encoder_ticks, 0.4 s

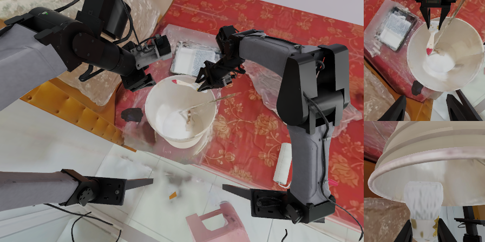R joints 22 142 111 -53 -38 94, 415 -28 429, -15 61 -77, -95 -31 -6, 32. L joints -24 90 78 -50 10 41, 340 130 601, 34 -33 -88, -89 -42 -18, 56. Camera 67 -1 994, 32 6 -94, 7 -100 -4
2298,3658,3308,1449,1613,3120,32,1771,3077,2937,1475,2161,2509,56

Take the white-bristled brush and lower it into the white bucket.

2314,3622,3277,1502,1550,3109,0,1758,3101,2935,1499,2186,2537,56
